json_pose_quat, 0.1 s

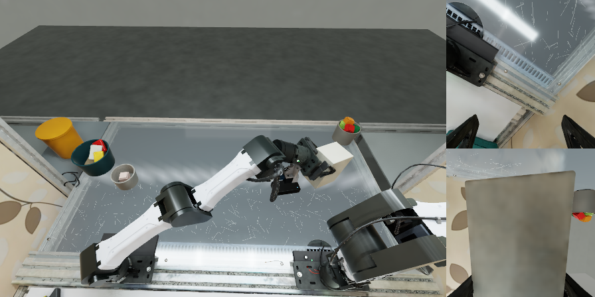R -279 306 201, -13 90 -43, -98 -19 -10, 76. L -44 464 164, -8 1 -100, -58 82 5, 94. Camera 119 3 715, -65 -2 -76, -3 100 0
{"right": {"position": [-0.279, 0.306, 0.201], "rotation": [0.372, -0.668, 0.516, 0.386], "gripper": 0.076}, "left": {"position": [-0.044, 0.464, 0.164], "rotation": [0.038, 0.303, -0.952, -0.016], "gripper": 0.094}}

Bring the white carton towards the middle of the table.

{"right": {"position": [-0.240, 0.332, 0.170], "rotation": [0.425, -0.605, 0.567, 0.362], "gripper": 0.052}, "left": {"position": [-0.044, 0.465, 0.164], "gripper": 0.095}}
